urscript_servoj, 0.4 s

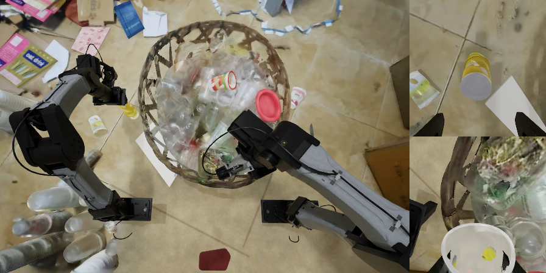R joints 47 83 77 -83 -3 -68, 159 -127 370, -2 5 -100, 90 43 0, 49. L joints 11 123 88 -46 2 10, 431 384 207, 17 -1 -99, 0 -100 1, 77. Camera 82 2 964, 25 1 -97, 1 -100 -1
servoj([0.8281, 1.4444, 1.3507, -1.4529, -0.0503, -1.1895]) # right
rq_move(119) # right
servoj([0.1838, 2.1404, 1.5328, -0.8018, 0.0385, 0.1825]) # left
rq_move(43) # left

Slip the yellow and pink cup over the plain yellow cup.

servoj([0.8257, 1.4580, 1.3743, -1.4725, -0.0559, -1.1917]) # right
rq_move(125) # right
servoj([0.1849, 2.1415, 1.5696, -0.8271, 0.0387, 0.1832]) # left
rq_move(42) # left
